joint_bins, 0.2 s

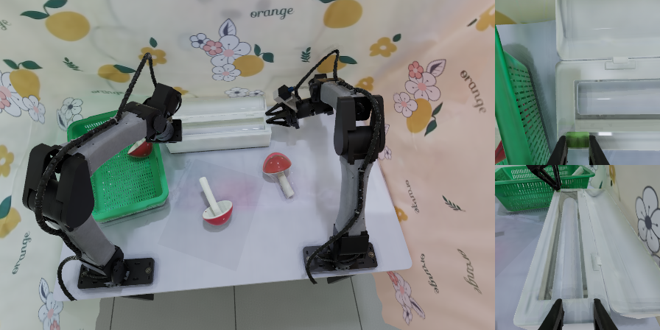R joints 0 133 96 -51 -70 -86, 439 -152 90, 2 94 -34, 100 -2 -1, 29. L joints -26 103 75 -41 -14 -22, 387 168 97, 42 6 -91, 0 -100 -6, 21. Camera -129 -44 868, 46 -3 -89, -7 -100 0

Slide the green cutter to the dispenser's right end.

128 128 127 129 128 130 75 123 130 131 128 125 123 39
